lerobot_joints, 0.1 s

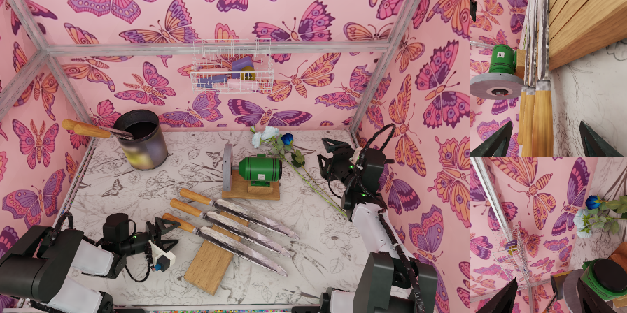R joints -14 75 45 15 -31 87, 415 -320 257, 93 29 -22, -24 1 -97, 61. L joints -8 89 7 48 50 102, 241 139 57, 42 -83 -36, -40 19 -90, 72. Camera -119 -51 882, 63 0 -77, -1 -100 -1
{"right_j1.pos": -13.8, "right_j2.pos": 74.9, "right_j3.pos": 45.2, "right_j4.pos": 15.0, "right_j5.pos": -31.0, "right_j6.pos": 87.1, "right_grip.pos": 67, "left_j1.pos": -8.1, "left_j2.pos": 89.5, "left_j3.pos": 7.5, "left_j4.pos": 47.8, "left_j5.pos": 50.1, "left_j6.pos": 102.3, "left_grip.pos": 78}

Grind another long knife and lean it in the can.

{"right_j1.pos": -13.8, "right_j2.pos": 74.9, "right_j3.pos": 45.2, "right_j4.pos": 15.0, "right_j5.pos": -31.0, "right_j6.pos": 87.1, "right_grip.pos": 67, "left_j1.pos": -7.7, "left_j2.pos": 89.4, "left_j3.pos": 8.5, "left_j4.pos": 50.6, "left_j5.pos": 50.5, "left_j6.pos": 101.0, "left_grip.pos": 78}
